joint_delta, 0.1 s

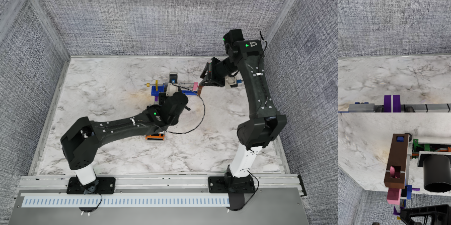R joints 8 107 122 -89 -31 108, 362 -168 280, 17 53 -83, -98 13 -12, 31. L joints -59 103 75 8 -54 -17, 361 -46 246, 98 -7 -21, -7 -100 0, 20. Camera -144 -15 923, 48 -2 -87, -1 -100 2

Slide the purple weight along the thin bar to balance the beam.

R500500500500500500501 L495505505494496497499
